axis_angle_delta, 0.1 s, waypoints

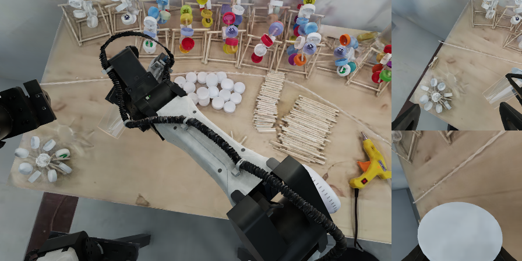R 355 195 94, 34 47 -81, -25 -79 -57, 62. L 251 337 248, 54 27 -80, 48 -88 3, 94. Camera 105 4 700, 31 4 -95, 14 -99 0

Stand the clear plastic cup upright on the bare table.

right position: 2.0 0.6 7.5; rotation: 0.35 -0.76 0.55 25.4; gripper: 4.9
left position: 1.1 -0.1 3.0; rotation: -0.31 -0.55 0.78 21.5
